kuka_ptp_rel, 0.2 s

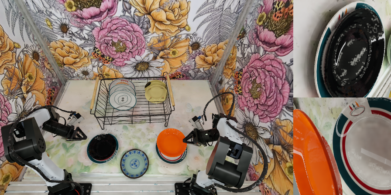R joints -25 85 54 -79 -47 -36, 207 -266 120, 9 76 -65, 7 -65 -76, 4. L joints 22 102 63 -78 41 49, 240 283 82, -7 -74 -67, -25 -64 73, 70. Camera -128 -66 882, 63 0 -77, 0 -100 0

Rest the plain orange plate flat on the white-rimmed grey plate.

R: PTP_REL {A1 -3.28, A2 2.63, A3 -4.60, A4 2.84, A5 0.89, A6 -1.30}
R: GRIP(0.0)
L: GRIP(70.3)
